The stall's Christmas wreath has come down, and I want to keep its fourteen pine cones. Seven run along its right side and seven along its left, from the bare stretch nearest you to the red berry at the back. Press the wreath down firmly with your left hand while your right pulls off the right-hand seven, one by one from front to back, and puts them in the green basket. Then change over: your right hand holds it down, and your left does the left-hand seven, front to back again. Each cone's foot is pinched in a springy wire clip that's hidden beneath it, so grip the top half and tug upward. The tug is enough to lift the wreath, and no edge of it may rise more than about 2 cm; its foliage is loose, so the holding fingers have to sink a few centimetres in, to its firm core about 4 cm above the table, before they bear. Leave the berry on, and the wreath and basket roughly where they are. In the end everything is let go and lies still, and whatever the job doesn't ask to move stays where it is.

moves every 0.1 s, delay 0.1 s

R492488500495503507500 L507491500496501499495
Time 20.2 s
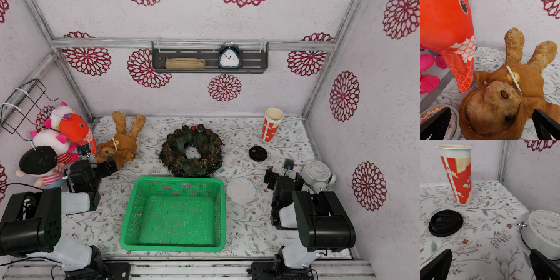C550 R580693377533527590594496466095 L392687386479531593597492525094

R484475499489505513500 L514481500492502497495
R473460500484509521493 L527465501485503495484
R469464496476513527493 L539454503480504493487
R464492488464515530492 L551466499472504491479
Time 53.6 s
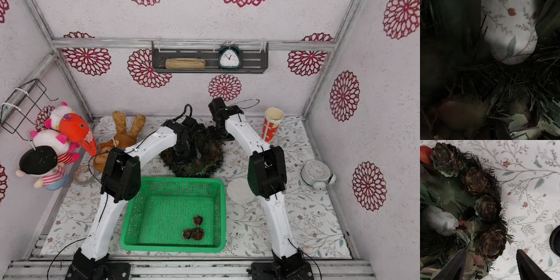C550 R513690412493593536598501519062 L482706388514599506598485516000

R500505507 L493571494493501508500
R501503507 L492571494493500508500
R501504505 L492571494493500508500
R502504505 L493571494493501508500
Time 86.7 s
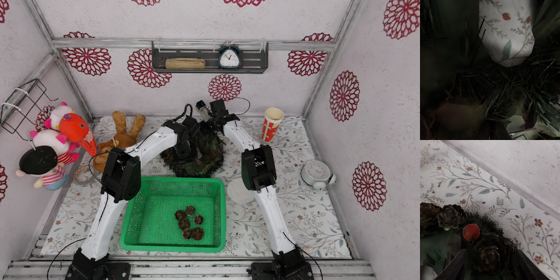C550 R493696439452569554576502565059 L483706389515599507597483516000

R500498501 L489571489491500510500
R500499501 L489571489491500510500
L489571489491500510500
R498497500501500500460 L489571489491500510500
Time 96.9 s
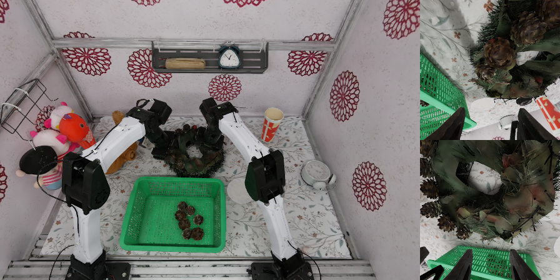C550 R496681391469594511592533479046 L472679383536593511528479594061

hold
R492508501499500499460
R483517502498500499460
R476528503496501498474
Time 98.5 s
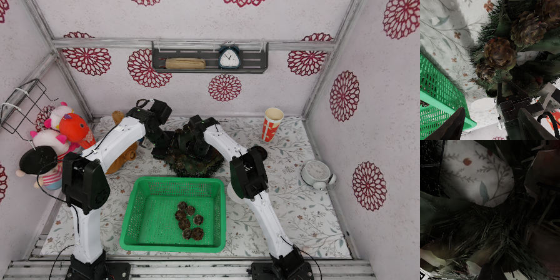C550 R487706391475597501594525477000 L472679383535593510528479594061

R502515500500501498500
R504525498498501496500
R507536496496501493500
R507536496496501493500
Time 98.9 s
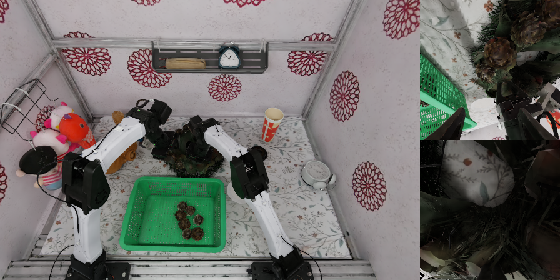C550 R487707391474597502594525477000 L472679383535593510528479594061

R507535496496501494500
R507535496496501494500
R507535496496501494500
R507535496496501494500
R507535496496501494500
R507535496496501494500
R507535496496501494500
R510544492495501492500 L503513501
R513553489493501490500 L505526502
R514559488492501489500 L506535502
R516565486491501487500 L507534504
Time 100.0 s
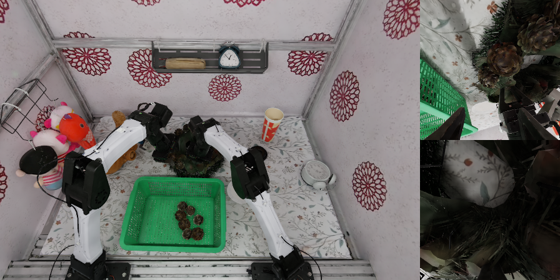C550 R487707391474596502594526477000 L472685382535593509528480594061

R516567486490501487500 L506531507
R517569485490501486500 L506528507503500499500
R517568485490501486500 L506517507503500499500
R517568485490501486500 L505508506503500499500
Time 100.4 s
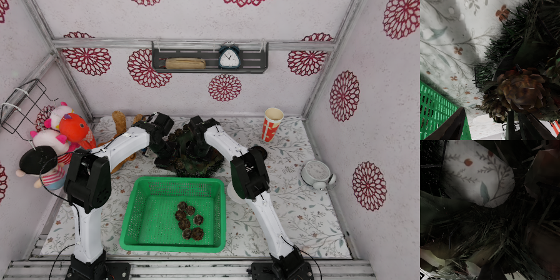C550 R487707391474596502594526477000 L472696382535593508528481594061

R517568485490501486500 L504501504
R517568485490501486500 L502500502
R517568485490501486500 L502500501
R517568485490501486500
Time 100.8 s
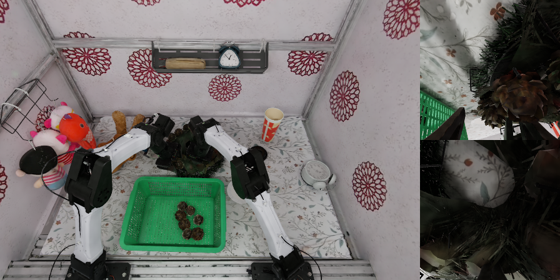C550 R487707391474596502594526477000 L473697384536593510528479594061

R517568485490501486500
R517568485490501486500
R517568485490501486500
R517568485490501486500
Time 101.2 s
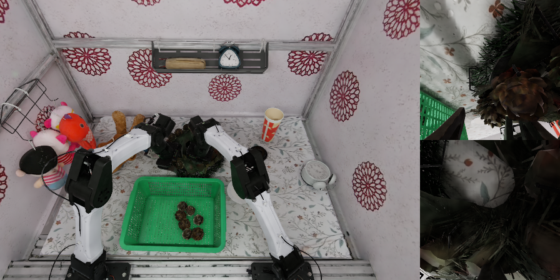C550 R487707391474596502594526477000 L473697384536593510529479593061

R517568485490501486500
R517568485490501486500
R517568485490501486500 L500500500500500500460
R517568485490501486500 L500500500500500500460
R517568485490501486500 L500500500500500500460
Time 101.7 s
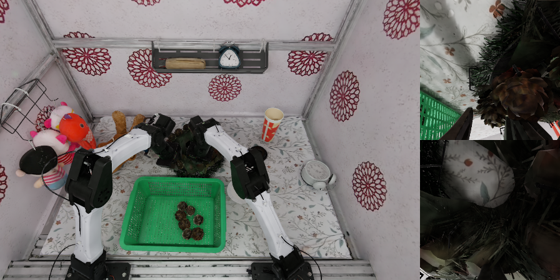C550 R487707391474596502594526477000 L473697384536593511528478593038

R517568485490501486500 L498500497499500501469
R517568485490501486500 L499498498500500500469
R517568485490501486500 L500495499501500499469
R517568485490501486500 L499485499503501496490
R517568485490501486500 L499475500505501494490
R517568485490501486500 L493463497505501495490
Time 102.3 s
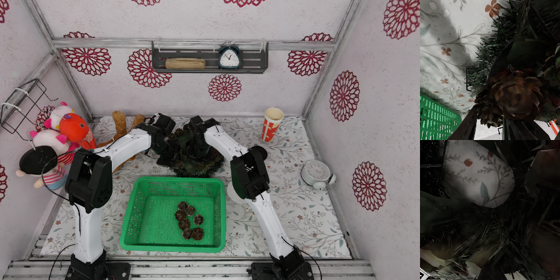C550 R487707391474596502594526477000 L473697384536592512528477593033

R517568485490501486500 L489451494505501495490
R517568485490501486500 L487448494505501496490
R518568485490501486500 L486447492504501496490
R518568485490501486500 L492458495504502496490
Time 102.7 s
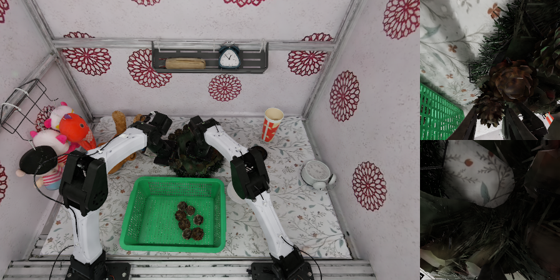C550 R487707391474596502594526477000 L471691383537592513527476593033

R518568485490501486500 L497473499503502497490
R518568485490501486500 L499482500503502497490
R518568485490501486500 L499482502504502497490
R518568485490501486500 L500482503504502497490
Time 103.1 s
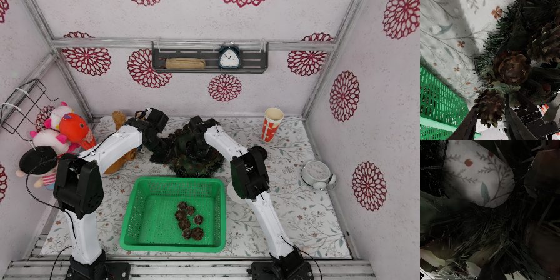C550 R487707391474596503594526477000 L470687381537592512527477593033

R518568485490501486500 L500481504504502496490
R518568485490501486500 L500482504505501497490
R518568485490501486500 L500485504504501497490
R518568485490501486500 L500490502503500498490
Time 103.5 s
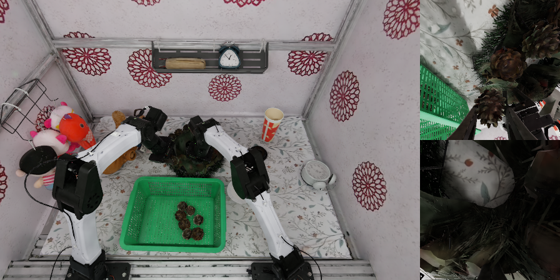C550 R487707391474596503594526477000 L469684381539591513528474593033

R518568485490501486500 L501496502
R518568485490501486500
R518568485490501486500 L500502501
R518568485490501486500
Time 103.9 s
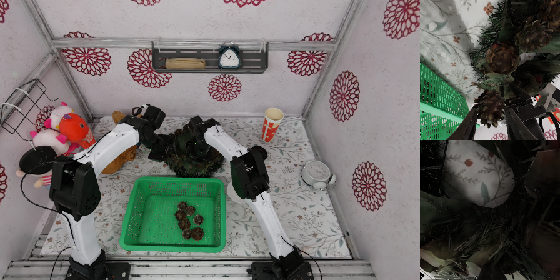C550 R487707391474596503594526477000 L470682382540590515528472592033

R518568485490501486500
R518568485490501486500
R518568485490501486500
R518568485490501486500
R518568485490501486500 L500502500
R518568485490501486500 L500502499
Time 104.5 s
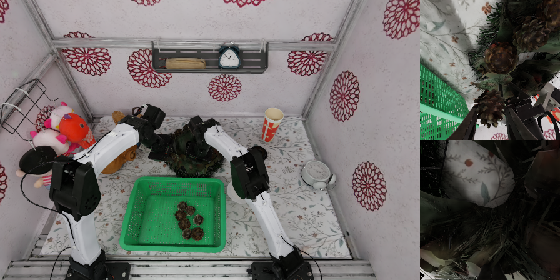C550 R487707391474596503594526477000 L470681382541590516528472592033

R518568485490501486500 L500502499
R518568485490501486500 L500502499
R518568485490501486500 L499502499
R518568485490501486500 L500502499
R518568485490501486500 L499502499
R518568485490501486500 L499502499
R518568485490501486500 L499499483499506504490
R518568485490501486500 L499495467498513507490
R518568485490501486500 L499488441497523512490
R518568485490501486500 L499481421498531516490
R518568485490501486500 L498480407497537519490
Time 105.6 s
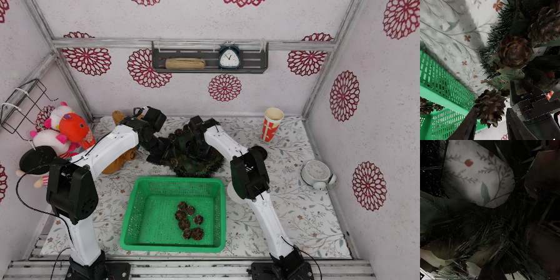C550 R487707391474596503594526477000 L470680373537592510539475588033

R518568485490501486500 L493483403496538522490
R518568485490501486500 L488500411495535522490
R518568485490501486500 L485516418495531522490
R518568485490501486500 L484538433496521516490
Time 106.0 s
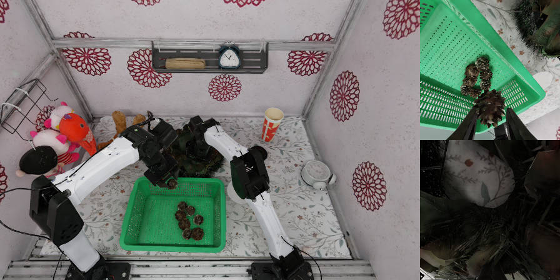C550 R487707391474596503594526477000 L472675345524597497572484568033

R518568485490501486500 L487550448498512511490
R518568485490501486500 L492558464501505505490
R518568485490501486500 L500559477504502501490
R518568484490501486500 L505554485505500499490
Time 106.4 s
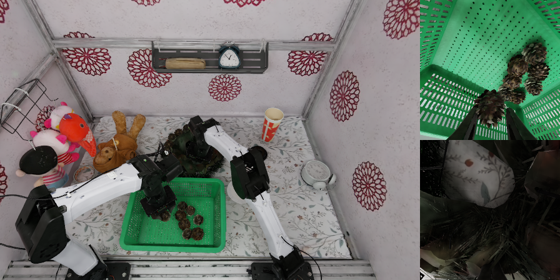C550 R487707391474596503594526477000 L466692324510599487582499557033

R518568485490501486500 L509547489506499497490
R518568485490501486500 L510527498506499497523
R517567485490501486500 L510512504506499497523
R518568485490501486500 L508499508505499498521
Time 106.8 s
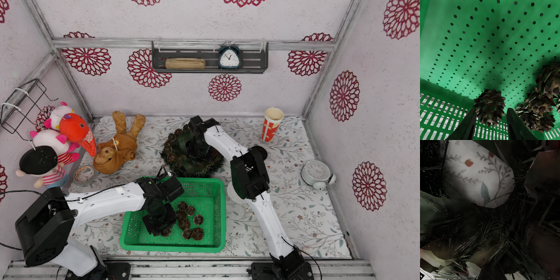C550 R487707391474596503594526477000 L466706318510599488582498556044

R518568485490501486500 L504497505503500500500
R518568485490501486500 L500486512
R518568484490501486500 L498474522
R518568484490501486500 L497456539
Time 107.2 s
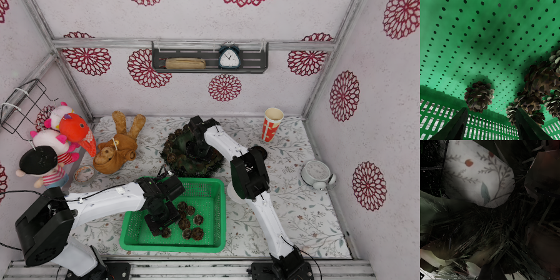C550 R487707391474596503594526477000 L469705321514599491582494557055

R518568485490501486500 L493447548500502503500
R517567485490501486500 L488447552498503506500
R517567485490501486500 L485451549495505507500
R518568484490501486500 L482466553496504508500
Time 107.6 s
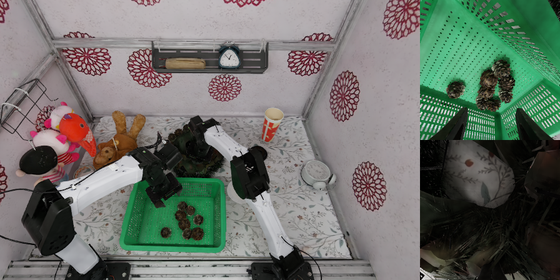C550 R487707391474596503594526477000 L471686341519598498579486560055

R518568485490501486500 L481479558497504509500
R518568485490501486500 L482497562498502509506
R517567485490501486500 L484508568500502508506
R518568484490501486500 L485516569502501508507
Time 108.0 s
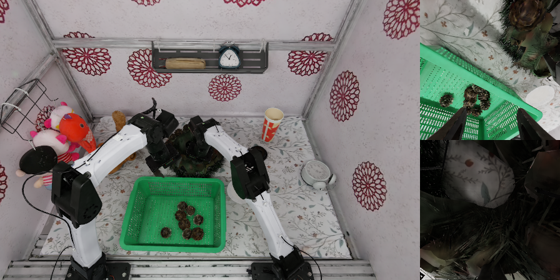C550 R487707391473596503594526477000 L468677365517599501578486561059

R518568484490501486500 L486517570503501507500
R518568485490501486500 L489524554502501506500
R517567485490501486500 L490530538501502506500
R518568485490501486500 L491539514498502506500
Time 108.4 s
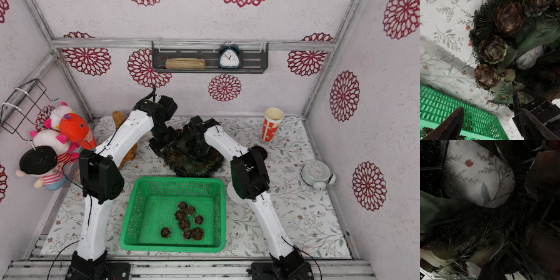C550 R487707391473596503594526477000 L466682388515599507576484562064

R518568484489501486500 L496542507499503504500
R518568484489501486500 L497532504500502503500
R518568485490501486500 L498518505501502502500
R518568484489501486500 L500503508504502501500
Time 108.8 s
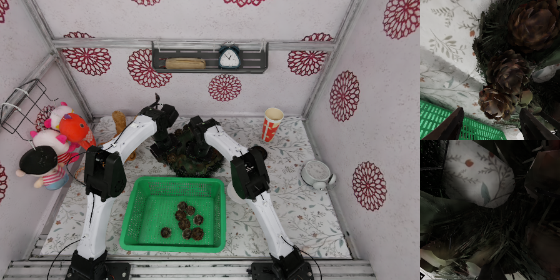C550 R487707391473596503594526477000 L464694389512599503577489563064

R518568484489501486500 L499501507503502502500
R518568484489501486500 L498501504502502502500
R518568484489501486500 L497502502501502503500
R518568484489501486500 L497502501
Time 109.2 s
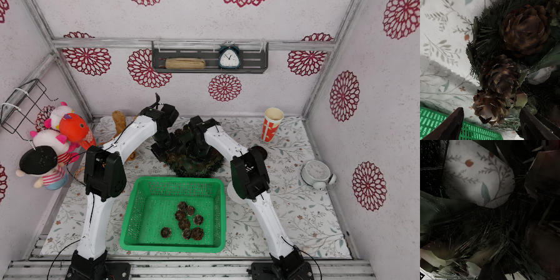C550 R487707391473596503594527477000 L465694390512599506578487562064

R518568484489501486500 L498502500
R518568484489501486500
R518568484489501486500
R518568485489501486500
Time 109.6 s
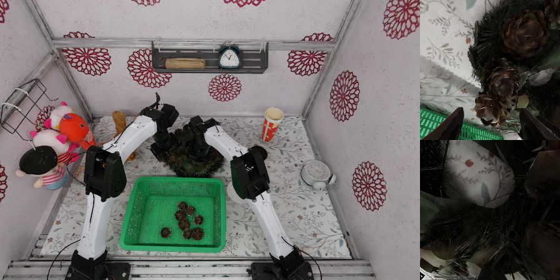C550 R487707391473596503594527477000 L464694391510599506578488561064

R518568484489501486500
R518568484489501486500 L501501500499500500460
R518568484490501486500 L501501500499500500460
R518568484490501486500 L501501500499500500460
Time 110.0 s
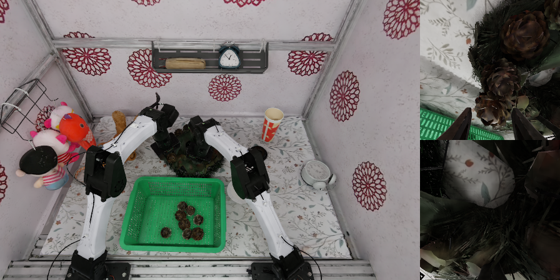C550 R487707391473596503594526477000 L464694391510599507579488561041

R518568484490501486500 L500502498499500500466
R517567485490501486500 L500499499500500499466
R517567485490501486500 L501496499501500499466
R518568485490501486500 L501489500502500498490
R518568484489501486500 L500481501504500497490
R518568484489501486500 L497471500504500497490
R518568484489501486500 L493461500504500497490
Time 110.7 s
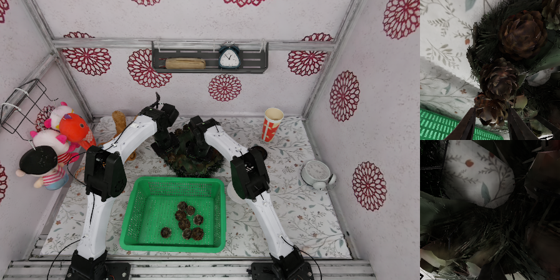C550 R487707391473596503594527477000 L464694391510599507579488561036

R518568484489501486500 L492458499504500497490
R518568484489501486500 L490460497503499498490
R519568484489501486500 L491471496
R519568484489501486500 L494479495
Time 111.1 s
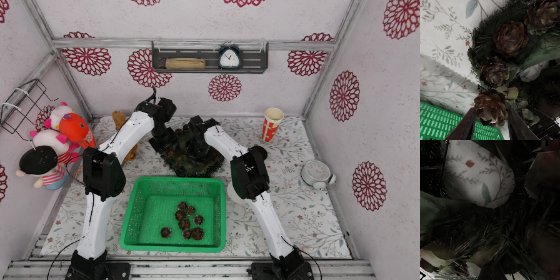C550 R487707392473596503594527477000 L463687392512599509578485560036

R519568484489501486500 L496482496
R519568484489501486500 L497483498503500498490
R519568484489501486500 L497483499503500498490
R519568484489501486500 L497483499503500498490
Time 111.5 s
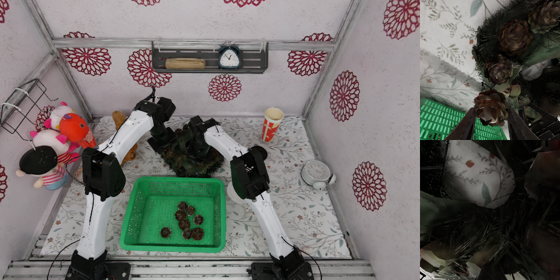C550 R487707392473596503594527477000 L462686391511599508578487561036

R519568484489501486500 L498484499503500498490
R519568484489501486500 L499488500503500498490
R519568484489501486500 L500494500
R519568484489501486500
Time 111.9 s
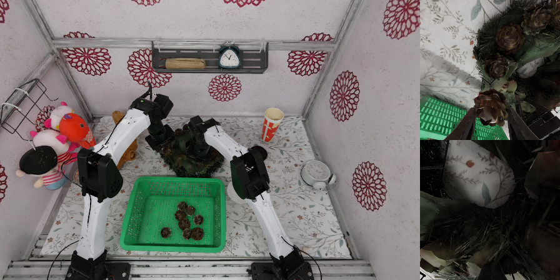C550 R487707392473596503594527477000 L462681391513599511578483560036

R519568484489501486500 L501505500
R519568484489501486500 L500507499
R519568484489501486500 L500506500
R519568484489501486500 L500505500
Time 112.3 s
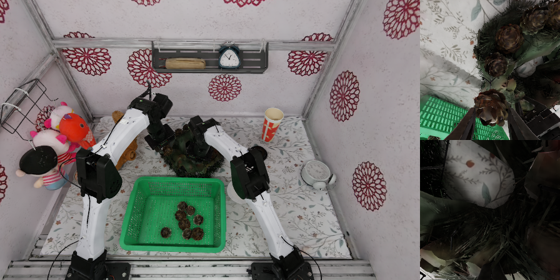C550 R487707392473596503594527477000 L461681391512599511578484560036

R519568484489501486500 L501502502
R519568484489501486500 L501502502
R519568484489501486500 L501502501
R519568484489501486500 L501502501
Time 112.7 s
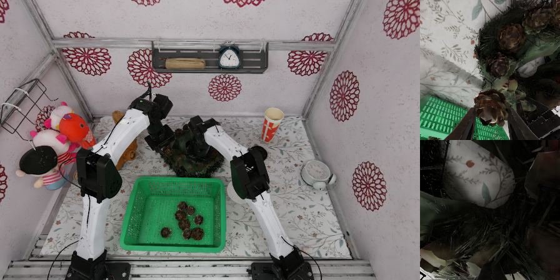C550 R487707392473596503594527477000 L461681391512599511578484560036

R519568484489501486500
R519568484489501486500
R519568484489501486500 L500502500
R519568484489501486500
R519568484489501486500
R519568484489501486500
R519568484489501486500
R519568484489501486500 L499498484499505503490
R519568483489501486500 L498494468500510506490
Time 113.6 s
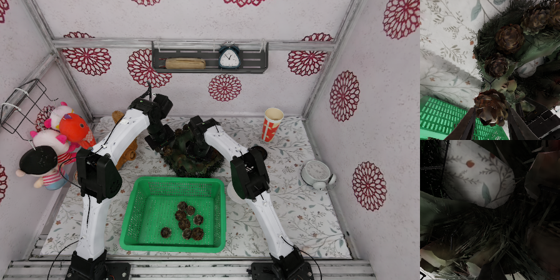C550 R487707392473596503594527477000 L461682391512599511578484560036

R519568484489501486500 L497484443501518510490
R519568483489501486500 L498467429506525512490
R519568484489501486500 L500465423509530513490
R519568484489501486500 L498474423509531514490
